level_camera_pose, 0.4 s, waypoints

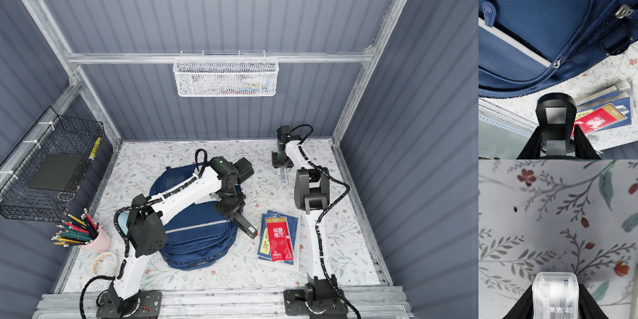R 186 882 677, 0 96 27, 100 -1 2, 39. L -30 768 366, 14 98 -15, 69 1 72, 32. Camera 903, -1 78 63, 100 1 0
R547721419500596527600499502039 L492692341514598485569501572032

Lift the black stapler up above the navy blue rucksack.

R547721419500596527600499502067 L492692341514598485569501572000
